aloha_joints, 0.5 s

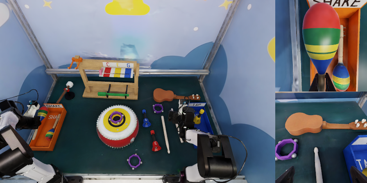R joints -2 84 26 26 0 -1, 378 -320 82, 84 -3 -53, -3 -100 1, 95. L joints 41 91 62 -43 14 39, 288 492 97, 39 0 -92, -2 -100 -1, 12. Camera -130 -60 893, 64 -1 -77, 0 -100 1
[0.712, 1.591, 1.075, -0.743, 0.251, 0.675, 0.13, -0.039, 1.471, 0.450, 0.447, -0.005, -0.018, 1.00]

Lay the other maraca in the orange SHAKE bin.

[0.699, 1.659, 0.942, -0.525, 0.243, 0.677, 0.00, -0.039, 1.471, 0.450, 0.447, -0.005, -0.018, 1.00]
